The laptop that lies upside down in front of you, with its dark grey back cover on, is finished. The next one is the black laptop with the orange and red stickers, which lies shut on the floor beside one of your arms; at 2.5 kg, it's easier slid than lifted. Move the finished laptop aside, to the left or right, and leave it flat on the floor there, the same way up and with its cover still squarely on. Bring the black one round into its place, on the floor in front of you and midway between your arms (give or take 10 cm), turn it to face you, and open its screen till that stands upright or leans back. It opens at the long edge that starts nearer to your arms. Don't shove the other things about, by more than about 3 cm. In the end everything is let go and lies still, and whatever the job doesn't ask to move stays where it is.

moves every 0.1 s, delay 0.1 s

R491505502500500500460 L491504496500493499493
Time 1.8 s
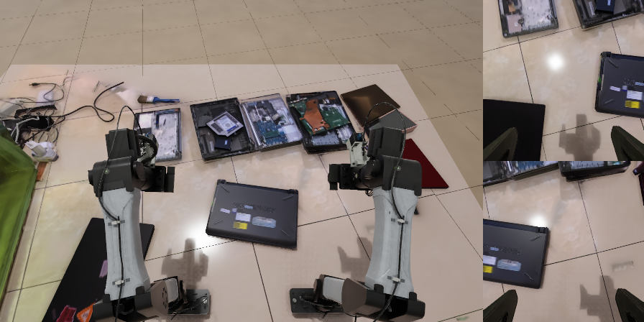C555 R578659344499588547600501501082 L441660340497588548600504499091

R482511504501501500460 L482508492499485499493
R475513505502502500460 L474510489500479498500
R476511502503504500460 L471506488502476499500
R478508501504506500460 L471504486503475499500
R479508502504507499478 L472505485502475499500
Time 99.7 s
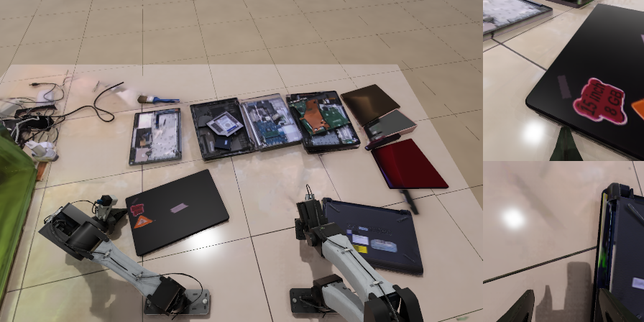C555 R566723332519587546598480497061 L391735350559545566575497434000

L503500501
L504500501
L504500501
L517498503497503495500
L531497506494505491500
L537497508493507489500
L545496509492508486500
L546496509492508486500
L547496509493507487500
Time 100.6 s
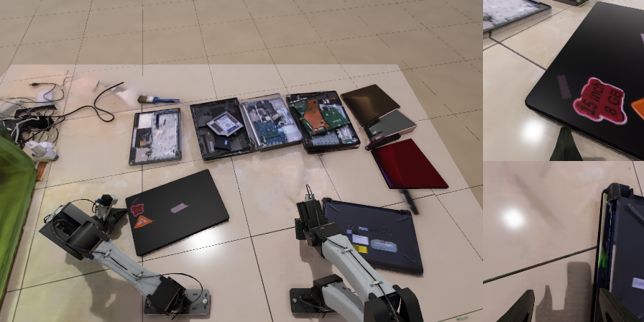C555 R566723332519587546598480497061 L391735350561546564574495433000

L546496509494507487500
L547496508494508487500
L548496508494508488500
L550496508494508488500
L549496508494508488500
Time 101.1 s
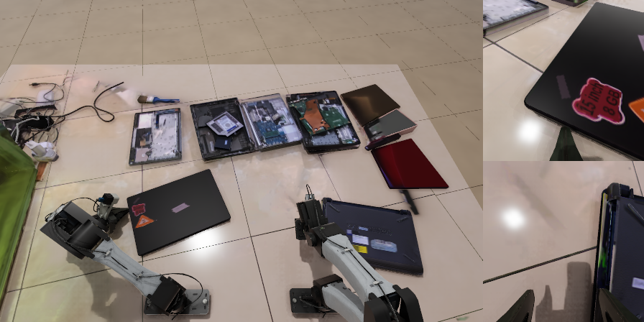C555 R566723332519587546598480497061 L393735350562546563574493433000

L550495508494509489500
L552495508494509489500
L554495508494510489500
L555495508494510489500
L500500500500500500500
L500500500
L503500501
L503500501
L503499501
L503499501
L518500503495505495500
L532500505490509491500
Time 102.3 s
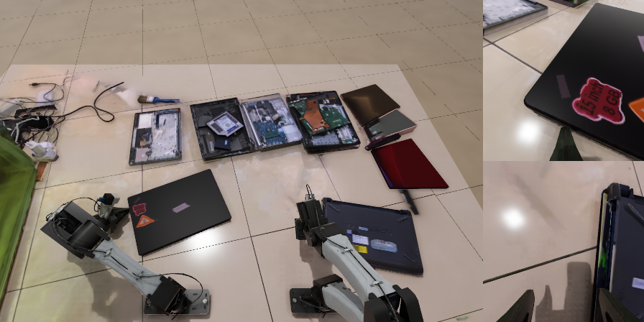C555 R566723332519587546598480497061 L393735351563546562573490433000

L542500505490510489500
L551500506490510487500
L553500506492509487500
L554500505492509487500
L500500500500500500500
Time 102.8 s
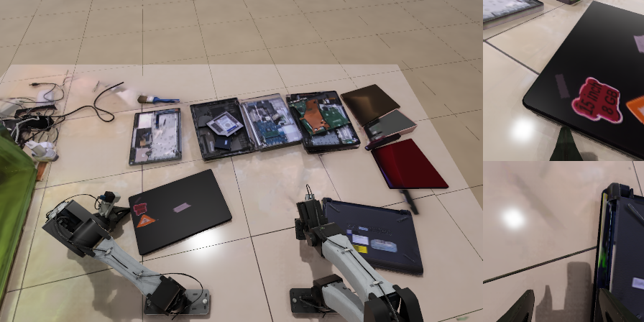C555 R566723332519587546598480497061 L394735351565548559572488431000

L500500500500500500500
L498500501
L498500501
hold
hold
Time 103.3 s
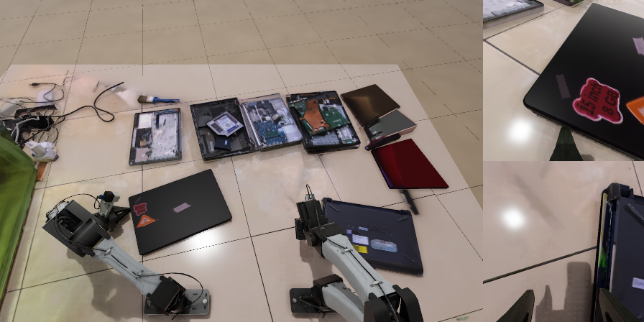C555 R566723332519587546598480497061 L394735351566547559571486431000

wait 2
L495498500502499504500
L492496501504498508500
L490495503505497509500
L491495502504497509500
L493495502502497506500
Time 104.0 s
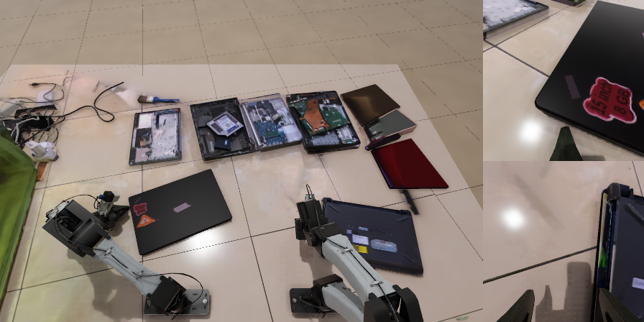C555 R566723332519587546598480497061 L391735354561547563573497432000

L496495500501497504500
L497495501499495503500
L498496502498494502500
L499496501496494500500
L502496499496495499500
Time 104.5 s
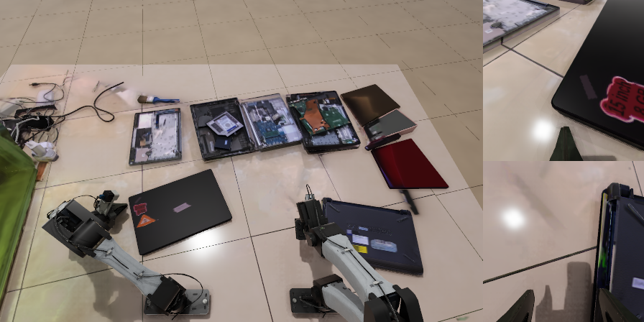C555 R566723332519587546598480497061 L389735356556547568577503436000

L504496498496496499500
L504496498496497500500
L504496497496498500500
L504496497496499500500
L504496496497499501500
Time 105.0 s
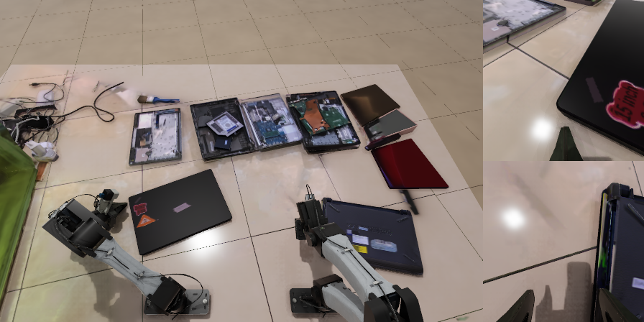C555 R566723332519587546598480497061 L389735357554547570578501438000

L504496496497500501500
L503496496
L501496498
L500496498
L499496499
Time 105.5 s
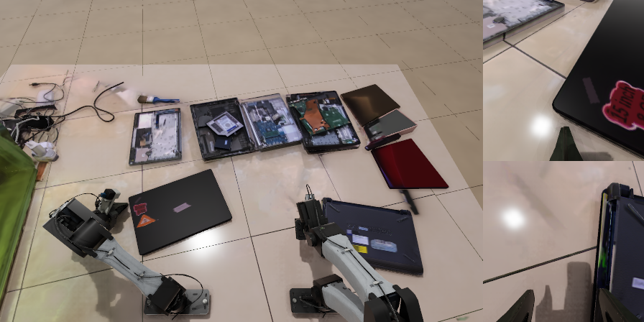C555 R566723332519587546598480497061 L390735356554550568578501438000

L499496500
L499496500
L499497500
L499497501
L499496501
L499497501
L499497501
L499497501
L499497501
L499498501
L499498501
hold
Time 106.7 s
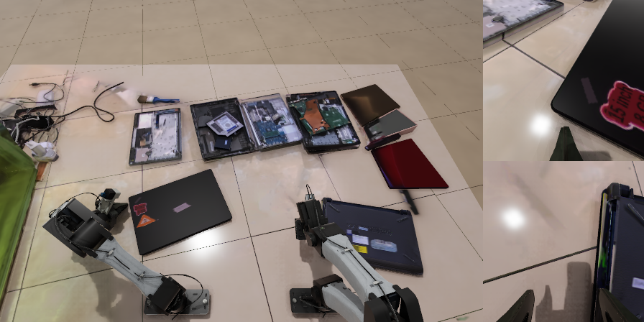C555 R566723332519587546598480497061 L390735356554550568578501438000

hold
hold
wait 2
L503500501
L507500503
L509500504
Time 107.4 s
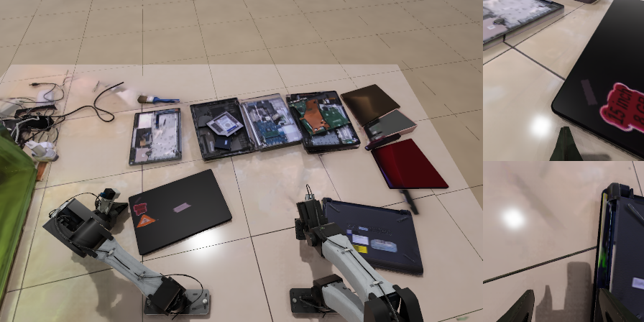C555 R566723332519587546598480497061 L390734356554549568579500438000

L511500505
L519495512503502495500
L527490517506505490500
L534484522509506488500
L540479528511507485500
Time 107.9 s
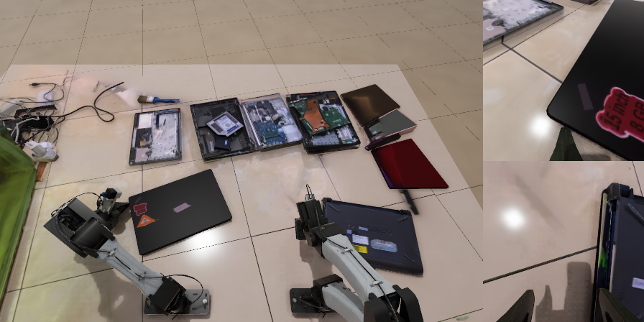C555 R566723332519587546598480497061 L391734356553550569579500438000

L541478529512507485500
L542478531512507486500
L542482531511508487500
L543485531509509488500
L543492529505510491500
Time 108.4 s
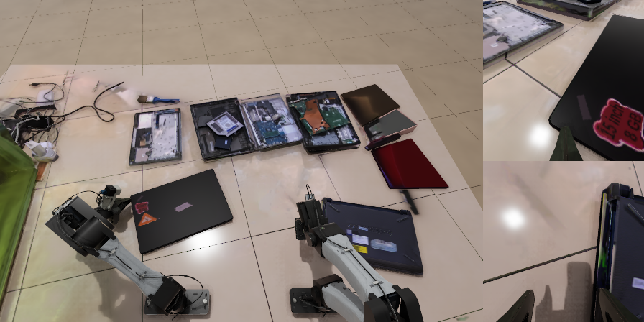C555 R566723332519587546598480497061 L396729361558540571578499437000

L537497526503509494500
L517502514501504496500
L508504510500502498500
L508506512500503499500
L512506514500504499500
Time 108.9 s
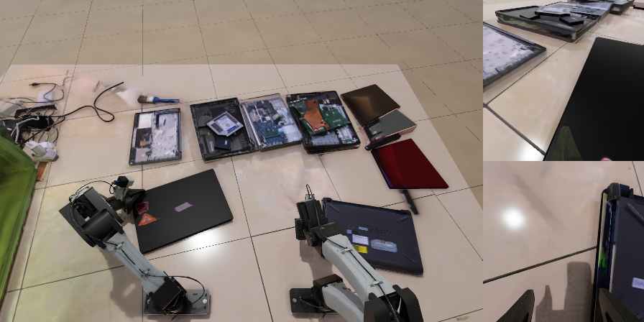C555 R566723332519587546598480497061 L408726368567535566571497429000

L514506516500505500500
L514507516500505500500
L513508516500505500500
L513509516500505500500
L513510515500505499500
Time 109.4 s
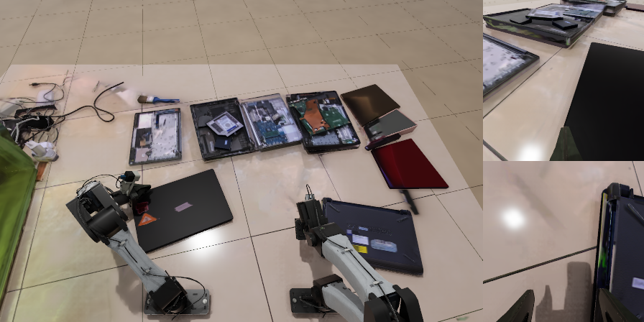C555 R566723332519587546598480497061 L414724373571535561566498425000

L514512515499505499500
L515514514499505499500
L516515514498505499500
L516515513498505498500
L515515514498505499500
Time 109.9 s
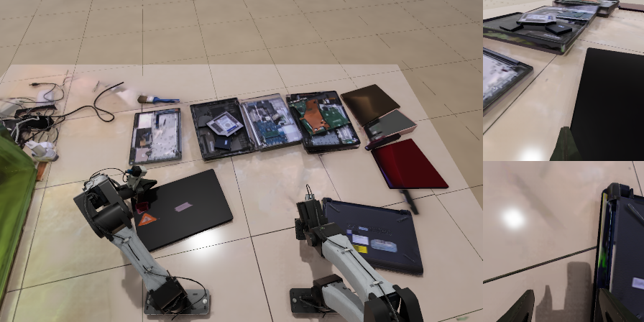C555 R566723332519587546598480497061 L419724377574534558562499421000

L515516513498505499500
L516516513498505499500
L517516512498505499500
L517516512497505499500
L517515512497505498500
